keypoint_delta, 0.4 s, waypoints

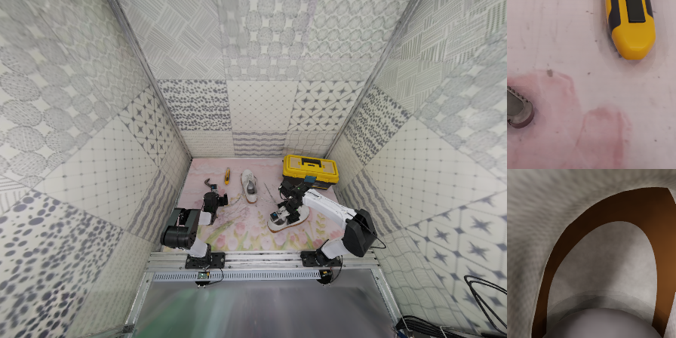R 183 793 289, -18 97 -15, -44 6 90, 73. L -222 862 464, 3 54 84, 100 -6 0, 91. Camera 913, 1 78 63, 100 -1 0

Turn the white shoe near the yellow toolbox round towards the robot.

R507484509447506565524495504
